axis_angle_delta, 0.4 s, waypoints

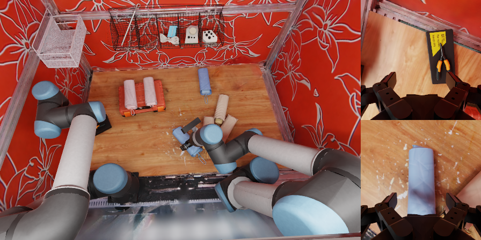R 195 -30 86, 29 22 -93, 59 -81 -1, 85. L 254 484 179, 0 0 -100, 94 35 0, 85. Camera -188 29 1033, 47 -1 -88, -5 -100 -1

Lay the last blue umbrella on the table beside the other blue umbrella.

right position: 2.2 1.8 -5.7; rotation: -0.27 -0.71 0.65 0.8; gripper: 8.5
left position: 0.0 0.0 0.0; rotation: 0.97 -0.02 -0.23 0.1; gripper: 8.5
